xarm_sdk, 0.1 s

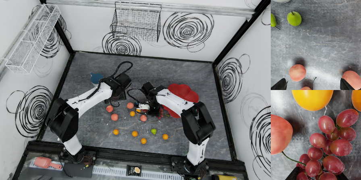R 284 -96 37, -3 -5 -100, 100 -7 -2, 46. L 326 146 105, 25 15 -96, 34 -94 -6, 76. Camera -38 4 896, 48 3 -88, 9 -100 2
right.set_servo_cartesian([284.0, -95.6, 36.8, -178.7, 2.7, 86.1])
right.set_gripper_position(425)
left.set_servo_cartesian([326.5, 146.4, 104.7, -176.2, -16.7, 18.6])
left.set_gripper_position(714)

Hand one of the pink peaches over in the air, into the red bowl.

right.set_servo_cartesian([300.4, -123.9, 100.1, -179.5, 0.8, 76.0])
right.set_gripper_position(266)
left.set_servo_cartesian([314.4, 71.6, 110.0, -179.6, -11.8, 0.7])
left.set_gripper_position(657)
